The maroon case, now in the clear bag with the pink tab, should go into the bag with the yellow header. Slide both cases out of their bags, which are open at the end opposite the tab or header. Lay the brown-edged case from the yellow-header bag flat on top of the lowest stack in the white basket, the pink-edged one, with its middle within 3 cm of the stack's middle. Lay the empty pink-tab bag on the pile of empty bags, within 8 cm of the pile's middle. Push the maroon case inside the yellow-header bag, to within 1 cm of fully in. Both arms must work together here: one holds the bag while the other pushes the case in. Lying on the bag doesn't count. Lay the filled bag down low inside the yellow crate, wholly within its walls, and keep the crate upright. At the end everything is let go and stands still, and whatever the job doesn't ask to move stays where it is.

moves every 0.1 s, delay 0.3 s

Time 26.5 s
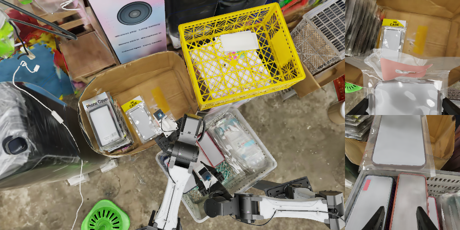C578 R525740250447550568580502560042 L495728284464584539577504563081

L500502500
R500500501501500501500 L501496500503500502490
R500500501503500503500 L502489500507500504490
R499500501505500504500 L502482499511500506490
R499497501506500506500 L504472498515500506490
R497490502508500508500 L505458495521500509490
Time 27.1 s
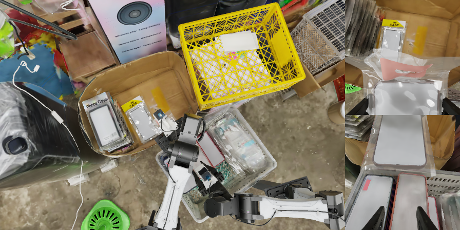C578 R525740250447550568580502560042 L495728284464584540577504563081

R497486503508501510500 L506450493524500513490
R497483503508501511500 L508447489526499516490
R497480503508501511500 L508446488527498517490
R498479503509501512500 L508448486528497517490
R499479503509501512500 L508449484528497518490
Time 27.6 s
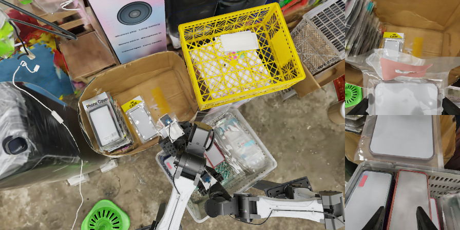C578 R526745249446546571579499561042 L498721282455572553579504562081

R499479503507501510500 L503460489522497512490
R499477503504501509500 L498470494515497507490
R499476503501501507500 L489490506503496498490
R501479502498501504500 L484508512492497492490
R501481502496501502500 L482522516485498486490
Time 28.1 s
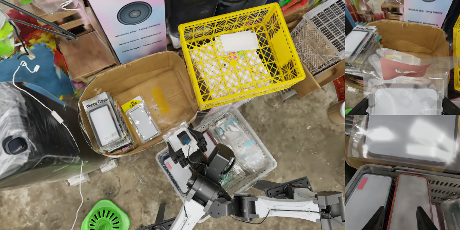C578 R525746250443537574579498562042 L504708276445546570580502561081

R501482502494501500500 L486535517479500483490
R501486500493501499500 L493545512476503481490
R502491499492500497500 L498546508476504480490
R502495500493500498500 L502534502481503484490
R502496500493499498500 L504529500484503485490
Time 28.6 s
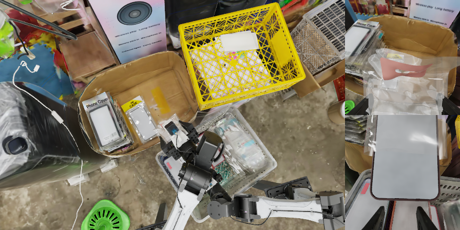C578 R524742250443537573579499561042 L497712282447557562576500565081

R502497501494500498500 L505526498486503487490
R501495502494500498500 L504525498486502487490
R500494502494500499500 L503523498487501488490
R499496503495500500500 L504515498491501491490
R499498502496500500500 L504509496494501494490
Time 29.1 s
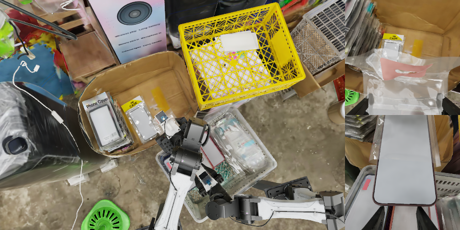C578 R525742249445544571579499561042 L494724285458577549577501564081

R499498502497500501540 L504504496496501496490
R499496502498500501540 L504502496497501497490
R499496502498500502534 L503502497497501497490
R499497501499500501513 L502502498498501498490
R499498500499500501507 L501501499
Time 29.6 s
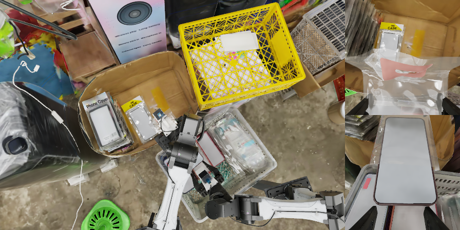C578 R525741249446547570579500561061 L495728286464583543577501564081

R499498500
hold
hold
R499498502
R497496504
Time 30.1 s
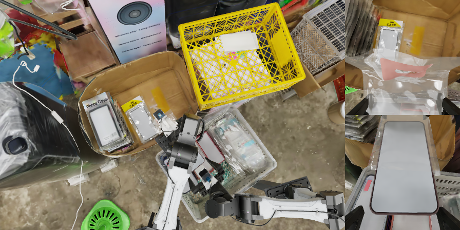C578 R525740249445548569579502561094 L495729285466584541578500563081

R496494506
R495495506
R494498506
R494500505501499497500
R495503503501499496500
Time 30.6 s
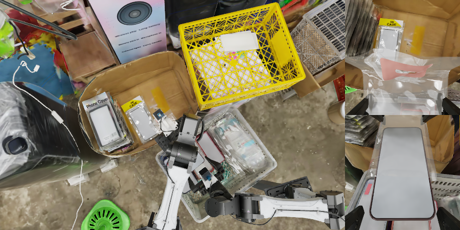C578 R524738251445547569580504560094 L495729285466585541577500563081

R497506501501499496500
R498508500501499496500
R498508499501499496500
R498508500501499497500
R498507500501499497500
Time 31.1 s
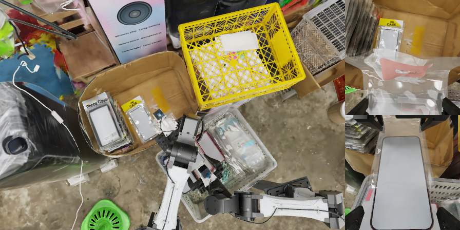C578 R523736252445547569580505560094 L495729285466585541577500563081

R499505500501499498500
R499503500
hold
hold
hold
